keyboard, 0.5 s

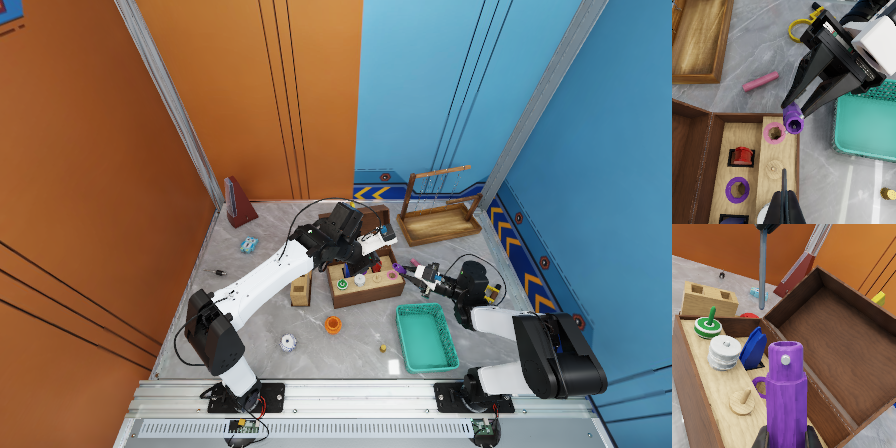R 199 722 429, -88 10 47, 38 -44 81, 19. L 103 631 413, 69 69 21, 23 7 -97, 3. Camera 879, -1 76 65, 100 1 0

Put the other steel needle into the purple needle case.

R> x19 L> d10 f11 w3 l1 x3
